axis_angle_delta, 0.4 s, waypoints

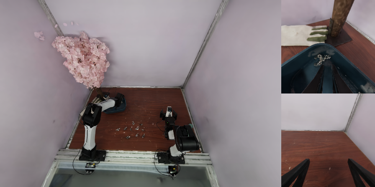R 363 -318 111, 97 -13 -22, -12 -99 7, 93. L 475 272 62, 45 67 -59, 86 -51 8, 19. Camera -101 -86 930, 63 3 -77, 3 -100 -1

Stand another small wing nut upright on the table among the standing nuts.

right position: 0.0 0.0 0.0; rotation: -0.22 -0.97 0.06 0.1; gripper: 9.3
left position: -0.2 -0.3 1.3; rotation: 0.35 0.61 -0.71 21.4; gripper: 1.9
